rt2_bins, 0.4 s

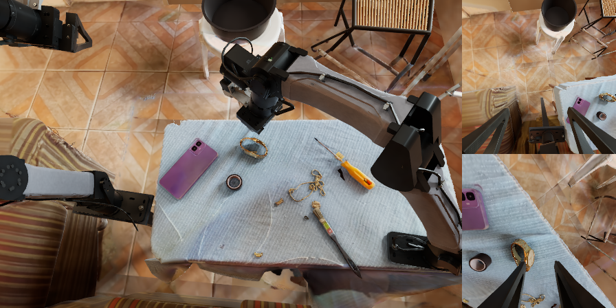R 252 41 81, 10 13 -99, 85 -53 2, 45. L 276 436 305, 47 -3 -88, -4 -100 1, 92. Camera -84 -1 715, 35 14 -93, 16 -98 -9

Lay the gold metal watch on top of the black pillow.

0 127 129 125 124 131 142 133 128 128 128 128 128 128 0
